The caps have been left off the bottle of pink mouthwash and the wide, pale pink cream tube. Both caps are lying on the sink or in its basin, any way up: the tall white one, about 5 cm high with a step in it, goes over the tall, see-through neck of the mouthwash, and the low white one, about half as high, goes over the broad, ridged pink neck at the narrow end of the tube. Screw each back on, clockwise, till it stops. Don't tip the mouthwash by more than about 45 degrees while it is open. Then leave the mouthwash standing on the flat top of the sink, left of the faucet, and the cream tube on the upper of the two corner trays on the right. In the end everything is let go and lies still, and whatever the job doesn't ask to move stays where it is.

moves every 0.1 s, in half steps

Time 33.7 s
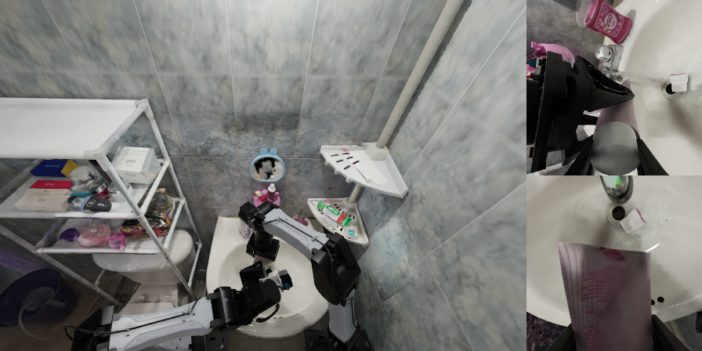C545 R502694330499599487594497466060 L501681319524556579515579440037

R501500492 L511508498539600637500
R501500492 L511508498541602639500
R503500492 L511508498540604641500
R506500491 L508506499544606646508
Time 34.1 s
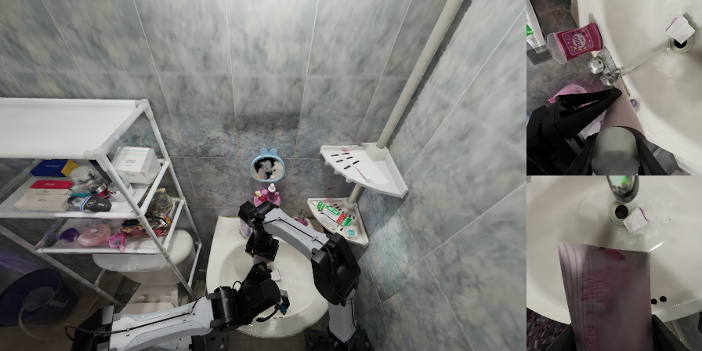C545 R501693330497599487594499466060 L501681319525557578445575463038

R508502491 L508506499545608648500
R510502492499498494490 L502492486535582614500
R512504492499498494490 L497478473525558577500
R513504496501498494490 L498474477517534544500
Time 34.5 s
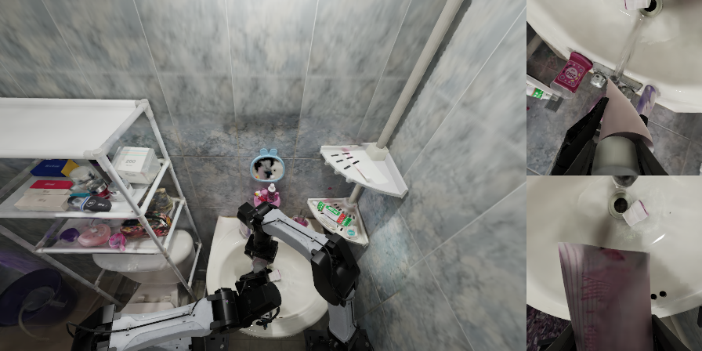C545 R500693327497599483594497466060 L501683316525559577409542498037

R513506506 L498474487510518524500
R515508519509500495490 L500478498507510516500
R514508525511500494490 L502478500508508512500
R514506525511500496490 L504476503509506508500
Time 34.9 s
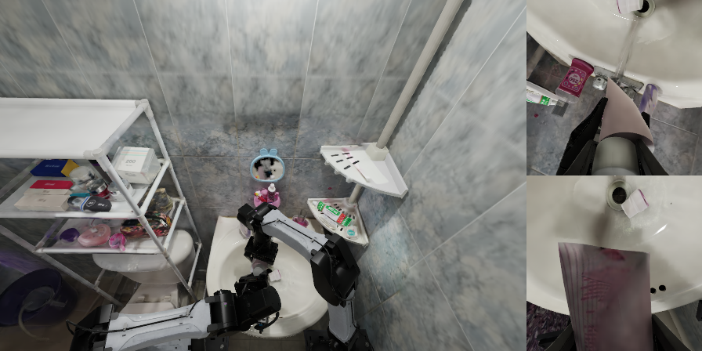C545 R500693326496598481594497466060 L501683314526559576407537503037

R514504525511500496490 L504476503507504507500
R512504524511500496490 L503476505507502505500
R512506524511498494490 L501478504508500503500
R510510522509498493490 L501482506506500499500
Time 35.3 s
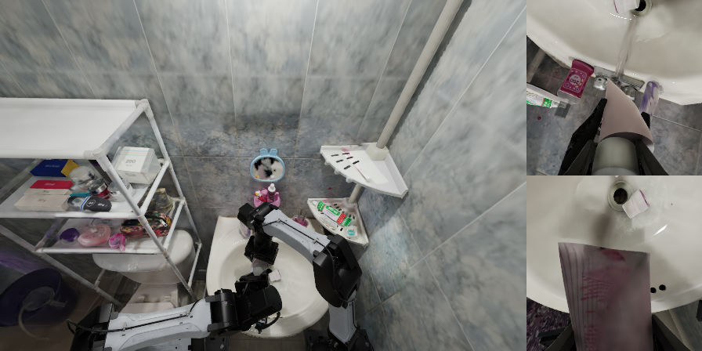C545 R500692326495598482594498466060 L501682314525560576406533505037

R509512520509498493490 L501484506507498497500
R509512520509498493490 L501484506507498497500
R509512520509498493490 L501484506505498495500
R509512520509500493490 L501484506505496495500
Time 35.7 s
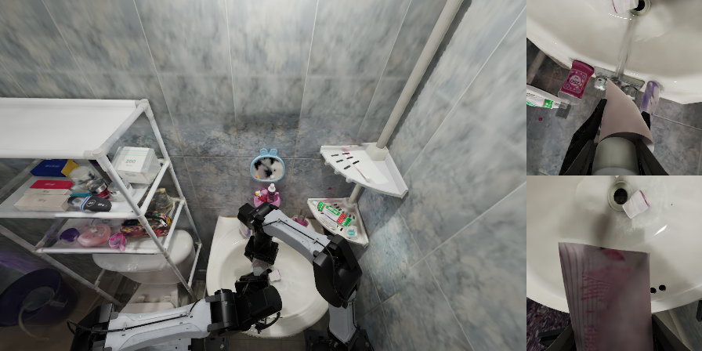C545 R500692326495598482594498466060 L501682314525560576405532506037

R509512520507500493490 L501484506505496495500
R509512520507500493490 L501486506505496495500
R509512520507500493490 L501486506505496495500
R509512520507500493490 L501486506505496495500
R509514520507498493490 L501486506505496495500
R509514520507500493490 L501488506505496495500
R509514520507500493490 L501488506503496494500
R509514520507500493490 L501488504503496494500
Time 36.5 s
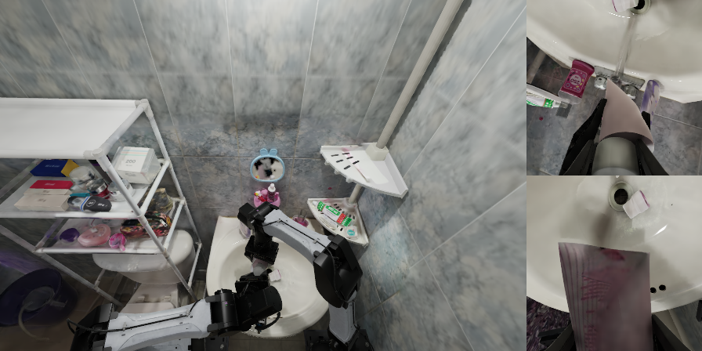C545 R500691326495598482594499466060 L501681314525560576405532506037

R509514520507500493490 L501490504503498494500
R509516520507500493490 L502490502503498494500
R509516520507500493490 L502490502
R509516520507500493490 L502492502
R509518520507500493490 L502492502
R509518520508500491490 L502494502
R509518520508500491490 L502494502
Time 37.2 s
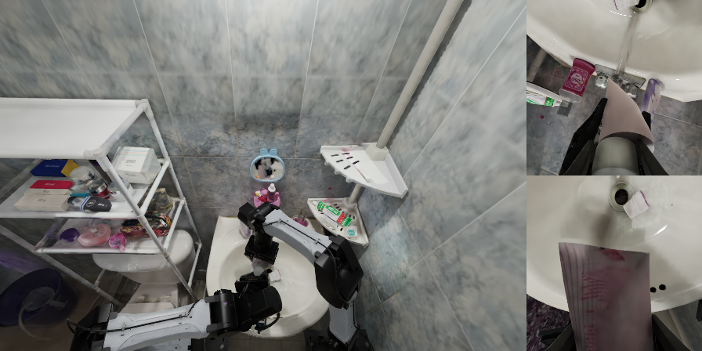C545 R500691326495598482594499466060 L501680314526559577406532507037

R509520520508500491490 L502496502
R509520520508500491490 L502496502
R509520520506500491490 L502496502
R509520520506500491490 L502496502
R509520520508500491490 L502496502
R509520520506500491490
R509520520506500491490
R509520520506500491490
R509520520506500491490 L502498502500498498514
R509522520506500491490 L502500502500498498513
R504518515 L501518492493504505507
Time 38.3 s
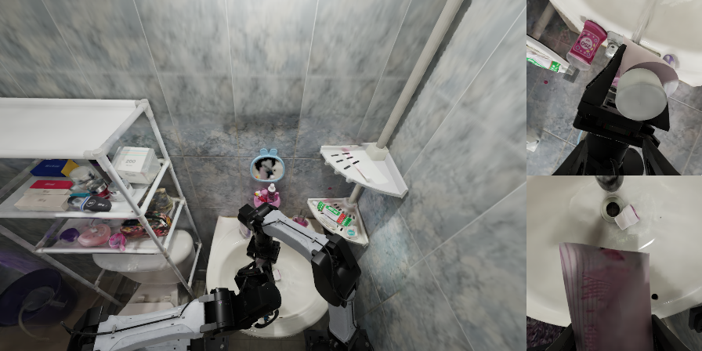C545 R503694328503599486595492468060 L502667319526543586411546504050

R487500504499504508490 L495588473475516528500
R480486499498504512490 L494612466467520537500
R481484495498504512490 L494604466468520533500
R483484493496504511490 L494570454472520523500
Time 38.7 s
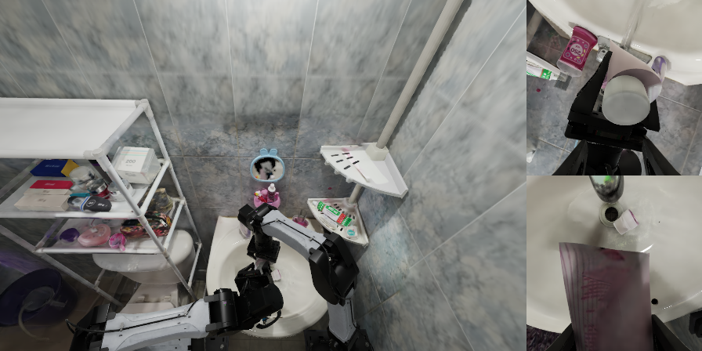C545 R503695329504599487594492468060 L501673319522547586408538503050

R485484493498502510490 L495534444476518512500
R498460510510494510490 L494506432479516506500
R514436527523486508490 L490486427481514503500
R516434527525486506490 L492482444484508501500
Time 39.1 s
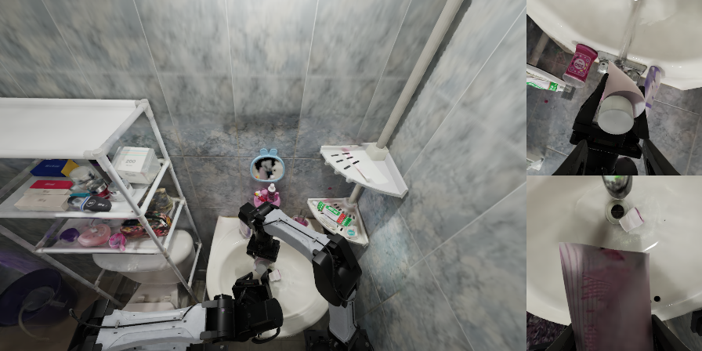C545 R502691330498599489595498470060 L500673310525552582406535507050

R527426529534480504490 L494498452484498499509
R538428525537474496490 L498516453482490499509
R548426525542470491490 L509538459478482496505
R554424526546470490490 L518554467477476492500
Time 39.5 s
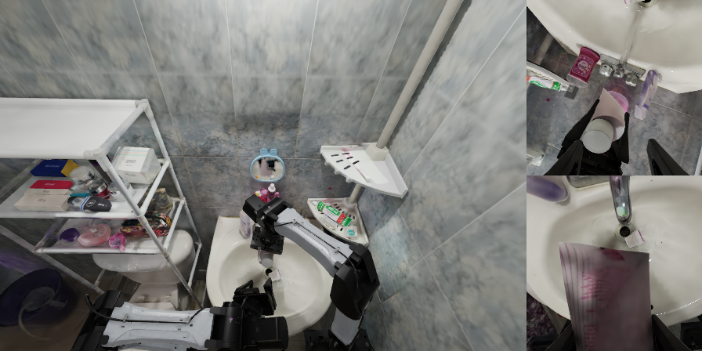C545 R505679333495600507598507480060 L501675305522554581407536501059

R559426522549470486490 L519574483476468488500
R561428521549472484490 L524582490474466483500
R547452520537480486490 L520560491478476484500
R545452522539482485490 L521566496477476482500
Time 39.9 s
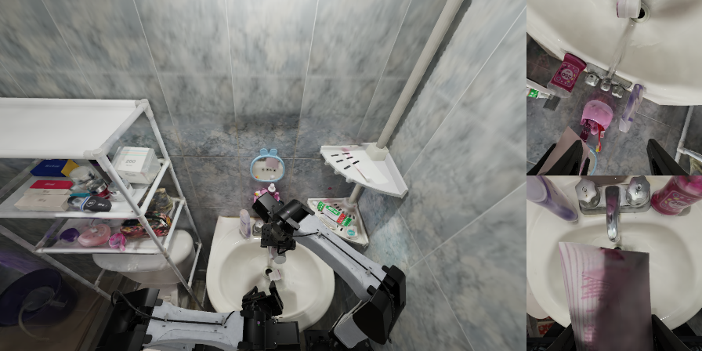C545 R513668334495597526600507493060 L504684306512556582410541485059

R547448522542480483490 L520576499475474479500
R539460521535486486490 L515570496476480488500
R541444521541486487490 L511576496473480489500
R545438520545486486490 L513574496470478487500
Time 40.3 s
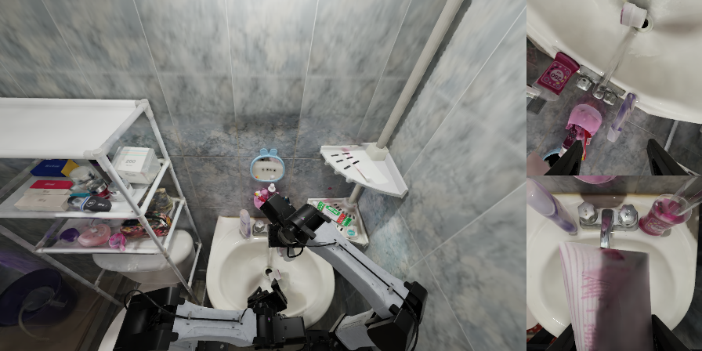C545 R519660334497592539600503501060 L507692309506558581416547473059

R539452519539488486490 L509566493471482491500
R546442518541490485490 L510566492469480491500
R549436521544490483490 L514562490468480486500
R543446522539492485490 L514554490468482488500
